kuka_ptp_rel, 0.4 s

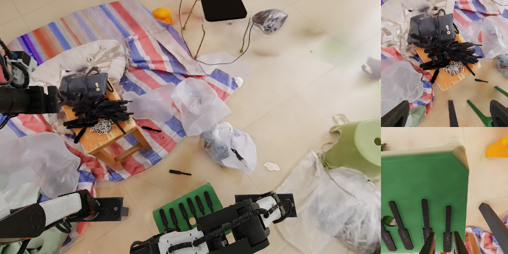R joints 108 123 71 -38 0 -94, -109 32 -56, 1 0 -100, -37 93 0, 20. L joints 13 76 98 -84 7 11, 273 353 312, 49 -2 -87, 0 -100 2, 94. Camera -33 -48 837, 38 0 -92, -2 -100 -1

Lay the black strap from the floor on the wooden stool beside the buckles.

R: PTP_REL {A1 -2.39, A2 -2.41, A3 -1.14, A4 -2.59, A5 -0.59, A6 2.43}
R: GRIP(20.0)
L: PTP_REL {A1 -2.93, A2 0.36, A3 -2.80, A4 0.89, A5 -0.40, A6 1.12}
L: GRIP(86.6)
